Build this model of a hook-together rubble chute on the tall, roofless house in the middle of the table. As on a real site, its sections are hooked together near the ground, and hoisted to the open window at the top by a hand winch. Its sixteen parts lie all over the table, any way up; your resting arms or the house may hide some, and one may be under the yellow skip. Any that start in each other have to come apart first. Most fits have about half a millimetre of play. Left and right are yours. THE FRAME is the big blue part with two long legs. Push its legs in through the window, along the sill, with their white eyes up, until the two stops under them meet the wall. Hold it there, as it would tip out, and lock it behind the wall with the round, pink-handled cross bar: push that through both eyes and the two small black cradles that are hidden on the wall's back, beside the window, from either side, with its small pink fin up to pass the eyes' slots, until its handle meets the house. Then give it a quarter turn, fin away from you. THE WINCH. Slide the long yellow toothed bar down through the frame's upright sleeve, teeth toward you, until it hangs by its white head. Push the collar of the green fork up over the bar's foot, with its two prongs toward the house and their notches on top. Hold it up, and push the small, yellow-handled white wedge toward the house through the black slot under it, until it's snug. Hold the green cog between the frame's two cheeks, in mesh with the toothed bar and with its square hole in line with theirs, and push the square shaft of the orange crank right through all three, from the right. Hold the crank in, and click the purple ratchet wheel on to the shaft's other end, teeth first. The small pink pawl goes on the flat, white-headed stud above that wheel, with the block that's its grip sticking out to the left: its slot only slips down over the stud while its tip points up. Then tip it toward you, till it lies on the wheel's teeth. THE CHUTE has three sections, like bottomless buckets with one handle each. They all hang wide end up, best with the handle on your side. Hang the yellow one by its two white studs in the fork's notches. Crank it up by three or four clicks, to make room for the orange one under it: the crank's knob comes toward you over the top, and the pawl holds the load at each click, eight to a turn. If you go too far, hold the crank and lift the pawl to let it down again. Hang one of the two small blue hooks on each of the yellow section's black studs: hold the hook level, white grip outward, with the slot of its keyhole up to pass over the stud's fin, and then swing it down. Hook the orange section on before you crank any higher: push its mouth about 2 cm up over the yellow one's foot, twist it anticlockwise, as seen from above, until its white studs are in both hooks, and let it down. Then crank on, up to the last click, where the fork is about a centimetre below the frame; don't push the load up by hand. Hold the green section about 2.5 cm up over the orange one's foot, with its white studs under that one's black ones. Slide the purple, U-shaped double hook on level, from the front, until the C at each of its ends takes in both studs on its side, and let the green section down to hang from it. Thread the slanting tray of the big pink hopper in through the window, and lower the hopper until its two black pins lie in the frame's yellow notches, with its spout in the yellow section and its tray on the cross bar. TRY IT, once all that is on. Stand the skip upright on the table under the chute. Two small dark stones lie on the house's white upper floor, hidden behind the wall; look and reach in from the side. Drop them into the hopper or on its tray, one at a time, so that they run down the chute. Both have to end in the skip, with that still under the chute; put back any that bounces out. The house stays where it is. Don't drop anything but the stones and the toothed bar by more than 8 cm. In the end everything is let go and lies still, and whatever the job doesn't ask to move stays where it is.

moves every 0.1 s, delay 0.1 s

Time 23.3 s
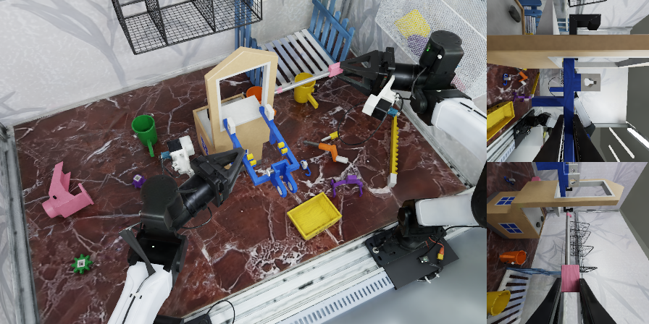C559 R548642389401501516499400499025 L495646339570500572500400500013

L499507499
L499507499
L500507499
L500505499
L500503500
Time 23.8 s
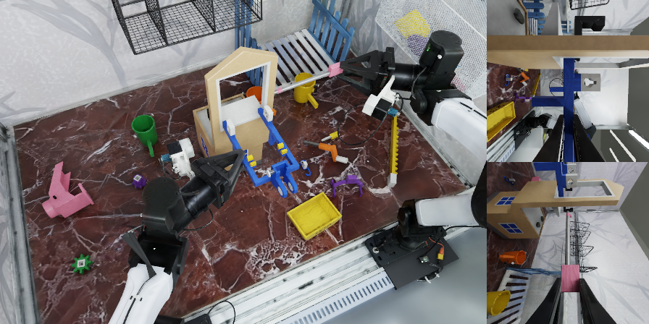C559 R548642389401501516499400499025 L495648339568500573500400501013

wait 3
L500499502
L499499504500500500490
L498499506
L498498507
L498497508
L496497510
